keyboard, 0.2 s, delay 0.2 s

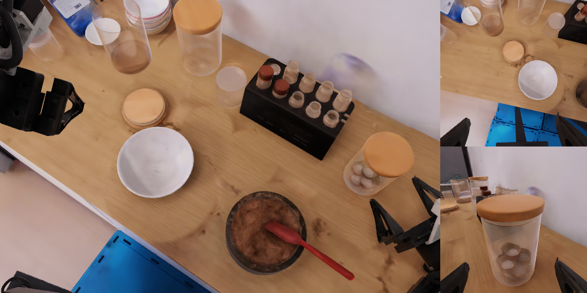R 326 631 194, -42 1 91, 91 3 42, 92. L -232 397 256, 18 87 46, 94 -2 -34, 92. Camera 703, 0 91 42, 100 0 0

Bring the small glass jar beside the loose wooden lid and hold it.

R> w1
